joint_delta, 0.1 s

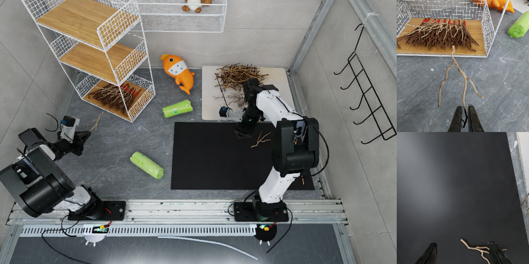R joints 7 98 72 -63 -6 -61, 306 -246 92, 1 11 -99, 93 -37 -3, 53. L joints 44 76 29 -13 57 54, 278 376 101, 78 -42 -46, -46 -89 3, 6. Camera -173 -47 891, 51 -2 -86, 0 -100 3

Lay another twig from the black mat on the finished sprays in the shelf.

R424505474491480114505 L501542527518533512494
